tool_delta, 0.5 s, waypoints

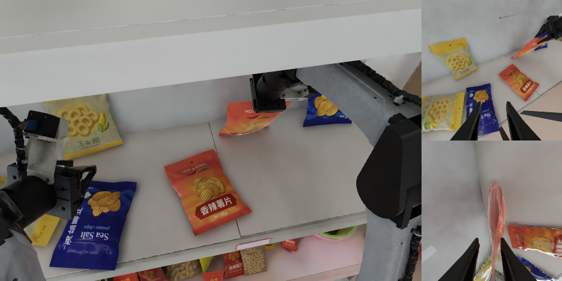R 116 490 534, -13 89 44, 10 45 -89, 36. L -220 404 278, 22 52 82, 97 -1 -25, 41. Camera 682, 0 76 64, 100 0 0

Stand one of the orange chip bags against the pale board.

R497475512511498498523 L500500500500500500499
